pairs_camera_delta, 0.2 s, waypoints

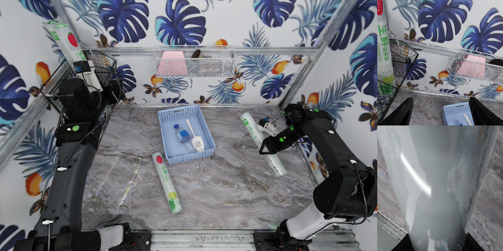R 336 109 733, -34 55 76, 85 -17 50, 48. L -277 -150 590, 2 -71 71, 98 -14 -16, 75. Camera 808, 0 -63 -78

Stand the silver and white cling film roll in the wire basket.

R: position x=-45 y=-26 z=-22 rotation rx=+5.2 ry=-8.0 rz=+2.0 grip=-42 | L: position x=+25 y=+12 z=+4 rotation rx=-1.0 ry=+7.1 rz=+3.8 grip=+1
